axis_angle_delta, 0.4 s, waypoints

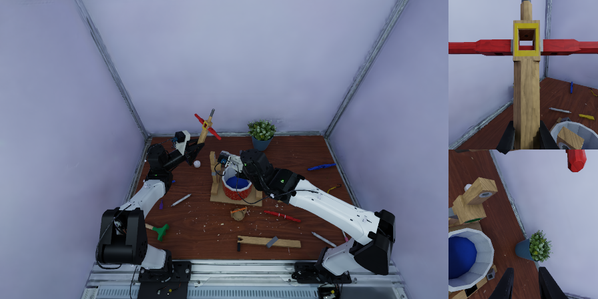R 338 4 318, 85 28 -44, 52 -38 77, 30. L 414 169 309, 63 -78 4, -77 -63 -7, 24. Camera -104 50 895, 64 3 -77, 1 -100 -3

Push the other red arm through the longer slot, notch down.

right position: -5.9 -12.2 -8.8; rotation: 0.09 0.93 0.36 24.2; gripper: 3.1
left position: -13.1 -6.1 0.3; rotation: -0.08 0.24 -0.97 27.5; gripper: 0.0
